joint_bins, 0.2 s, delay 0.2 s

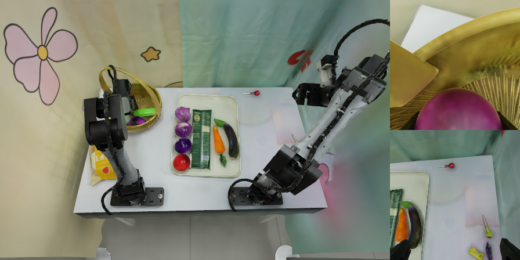R joints -44 77 98 -84 -29 -35, 251 -358 332, 61 7 -79, 0 -100 -9, 93. L joints 10 105 53 0 -15 -8, 416 345 41, 54 35 -77, 43 -90 -11, 72. Camera -199 30 902, 49 -2 -87, -1 -100 2

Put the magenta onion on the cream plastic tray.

128 128 128 128 128 128 255 127 121 123 135 130 123 159
